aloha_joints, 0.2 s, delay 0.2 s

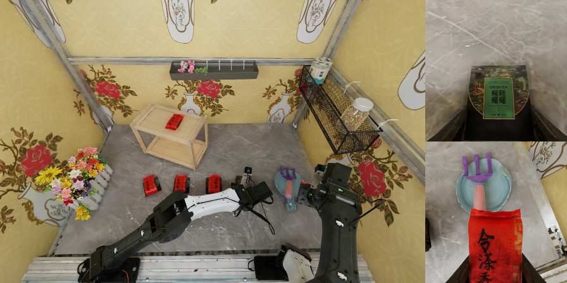R joints -30 57 48 -57 -4 -7, 204 -411 155, 40 -16 -90, -38 -93 0, 50. L joints -68 151 126 -40 -35 -49, 310 -203 15, 66 -10 -74, -18 -98 -3, 75. Camera -60 -61 799, 64 0 -77, -1 -100 -1
[-1.193, 2.639, 2.196, -0.691, -0.612, -0.855, 0.82, -0.518, 0.988, 0.844, -0.988, -0.069, -0.124, 0.54]

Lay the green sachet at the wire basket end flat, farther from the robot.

[-1.197, 2.628, 2.189, -0.670, -0.602, -0.844, 0.78, -0.518, 0.988, 0.844, -0.988, -0.069, -0.125, 0.49]
